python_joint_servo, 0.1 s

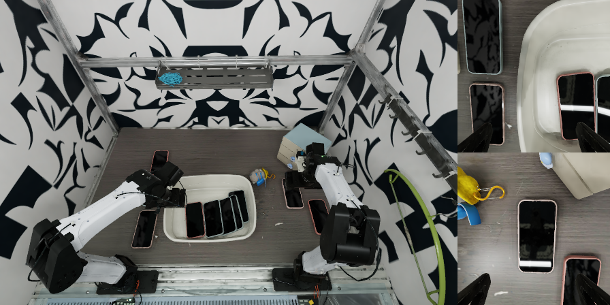R joints -8 86 66 -53 -4 -8, 321 -337 114, 28 3 -96, 2 -100 -3, 90. L joints -36 79 63 -61 -12 -35, 246 177 126, 28 5 -96, 3 -100 -5, 90. Camera -128 -42 885, 63 -1 -78, -2 -100 0
right.servo_j([-0.138, 1.504, 1.145, -0.924, -0.063, -0.137])
right.gripper.move(0.090)
left.servo_j([-0.624, 1.386, 1.099, -1.067, -0.215, -0.611])
left.gripper.move(0.090)

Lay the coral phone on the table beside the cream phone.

right.gripper.move(0.091)
left.servo_j([-0.747, 1.534, 1.240, -1.144, -0.297, -0.834])
left.gripper.move(0.091)
